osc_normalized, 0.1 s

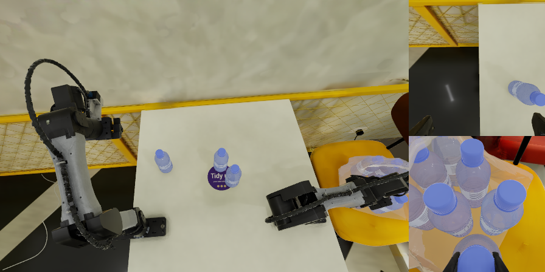R 41 -581 121, 11 -74 -66, -99 -15 0, 30. L 272 360 315, 46 1 -89, 2 -100 0, 93. Camera -119 46 919, 49 -1 -87, -7 -100 -3

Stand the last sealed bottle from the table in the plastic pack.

[0.002, 0.000, 0.000, 0.000, 0.000, 0.000, 1.00, -0.007, -0.010, -0.006, 0.001, -0.003, -0.005, -0.99]
